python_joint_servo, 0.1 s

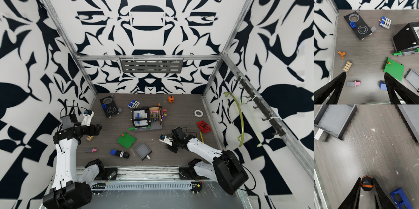R joints 30 67 26 -26 -18 -36, 174 -141 39, 16 45 -88, 94 -35 0, 25. L joints 24 53 54 -56 17 24, 239 354 210, 62 -5 -78, -9 -100 -1, 89. Camera -129 -46 891, 63 -2 -77, -1 -100 1
right.servo_j([0.527, 1.167, 0.448, -0.449, -0.316, -0.626])
right.gripper.move(0.025)
left.servo_j([0.418, 0.923, 0.937, -0.973, 0.300, 0.417])
left.gripper.move(0.089)

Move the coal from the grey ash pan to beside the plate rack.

right.servo_j([0.496, 1.165, 0.400, -0.393, -0.336, -0.659])
right.gripper.move(0.000)
left.gripper.move(0.090)
